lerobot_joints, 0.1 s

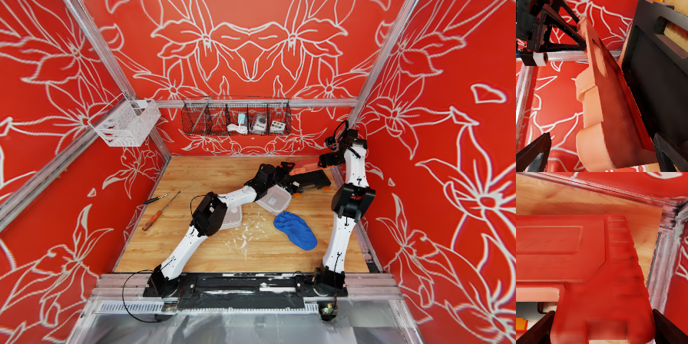R joints -17 138 145 -73 -15 -28, 535 -432 159, 45 11 -88, 23 -97 0, 84. L joints -44 148 118 21 8 92, 491 -226 143, 59 -79 -16, -9 13 -99, 96. Camera -61 -56 790, 65 0 -76, 0 -100 -1
{"right_j1.pos": -16.7, "right_j2.pos": 138.2, "right_j3.pos": 144.8, "right_j4.pos": -72.5, "right_j5.pos": -14.6, "right_j6.pos": -28.2, "right_grip.pos": 87, "left_j1.pos": -44.4, "left_j2.pos": 148.2, "left_j3.pos": 118.1, "left_j4.pos": 20.8, "left_j5.pos": 7.8, "left_j6.pos": 92.2, "left_grip.pos": 100}

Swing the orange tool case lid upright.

{"right_j1.pos": -16.7, "right_j2.pos": 138.2, "right_j3.pos": 144.8, "right_j4.pos": -72.5, "right_j5.pos": -14.5, "right_j6.pos": -28.2, "right_grip.pos": 82, "left_j1.pos": -44.6, "left_j2.pos": 147.1, "left_j3.pos": 120.5, "left_j4.pos": 18.7, "left_j5.pos": 7.3, "left_j6.pos": 92.1, "left_grip.pos": 100}
